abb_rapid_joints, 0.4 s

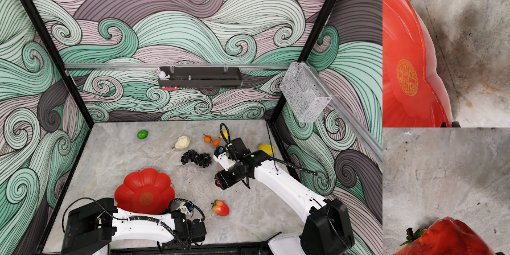R joints 24 80 61 -53 -9 -6, 265 -160 146, 23 26 -94, 53 -84 -10, 74. L joints -80 99 56 -61 -40 -33, 147 93 77, 61 29 -74, -56 -51 -66, 5. Camera -124 9 886, 68 -4 -73, -4 -100 2
T_ROB_R: MoveAbsJ [23.8,80.1,61.4,-53.2,-8.6,-5.7], vmax, fine, tool0;
T_ROB_R: g_MoveTo 74.0;
T_ROB_L: MoveAbsJ [-79.7,98.6,56.1,-61.4,-40.1,-33.4], vmax, fine, tool0;
T_ROB_L: g_MoveTo 5.2;

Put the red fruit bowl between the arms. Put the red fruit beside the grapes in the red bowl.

T_ROB_R: g_MoveTo 33.2;
T_ROB_L: MoveAbsJ [-88.3,103.8,61.9,-57.2,-42.0,-24.6], vmax, fine, tool0;
T_ROB_L: g_MoveTo 0.0;
